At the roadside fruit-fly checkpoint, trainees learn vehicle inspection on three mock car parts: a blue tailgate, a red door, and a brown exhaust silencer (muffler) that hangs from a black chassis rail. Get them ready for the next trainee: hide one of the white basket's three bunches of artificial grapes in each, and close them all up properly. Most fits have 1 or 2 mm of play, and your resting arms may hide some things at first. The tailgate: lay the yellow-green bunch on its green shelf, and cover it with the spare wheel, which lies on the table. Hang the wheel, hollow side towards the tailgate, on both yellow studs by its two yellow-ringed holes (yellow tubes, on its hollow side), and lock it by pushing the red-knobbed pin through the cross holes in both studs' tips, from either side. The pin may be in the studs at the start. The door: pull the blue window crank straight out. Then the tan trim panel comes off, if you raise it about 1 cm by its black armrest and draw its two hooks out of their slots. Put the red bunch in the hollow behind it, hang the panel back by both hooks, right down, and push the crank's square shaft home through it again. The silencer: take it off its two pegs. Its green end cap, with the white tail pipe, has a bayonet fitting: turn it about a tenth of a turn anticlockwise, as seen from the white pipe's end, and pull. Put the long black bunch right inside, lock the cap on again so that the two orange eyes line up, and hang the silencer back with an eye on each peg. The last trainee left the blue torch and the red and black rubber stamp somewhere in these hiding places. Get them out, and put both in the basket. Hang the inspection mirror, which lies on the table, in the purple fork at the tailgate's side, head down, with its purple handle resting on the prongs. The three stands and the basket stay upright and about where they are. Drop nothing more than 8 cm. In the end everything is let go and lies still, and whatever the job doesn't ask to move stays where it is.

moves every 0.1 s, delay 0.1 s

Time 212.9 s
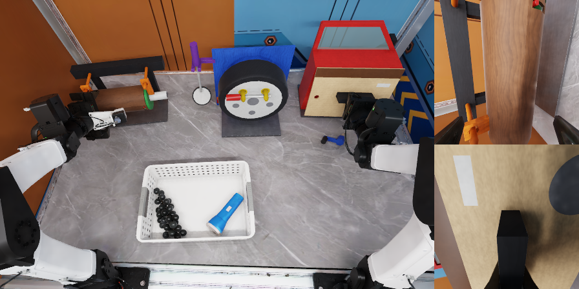C560 R591653379506525597498597476016 L402648371507548587507587451098

R500496499
R500496499
R500496500
R500496500
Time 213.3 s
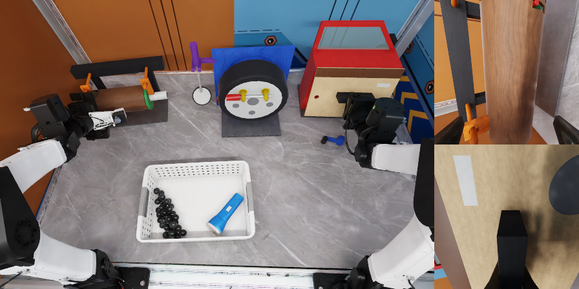C560 R591653379506526596497597474016 L402648371507548587507587451098

R500496500
R500496500
R500496500
R500496500
R500497500
R500497500
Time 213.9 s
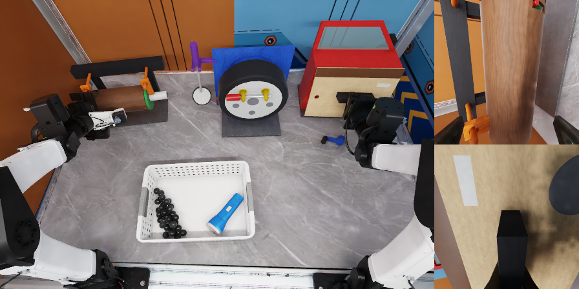C560 R591652378506526596497597474016 L402648371507548587507587451098

R501498500
R500498500
R500498500
R500498500
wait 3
R500500500
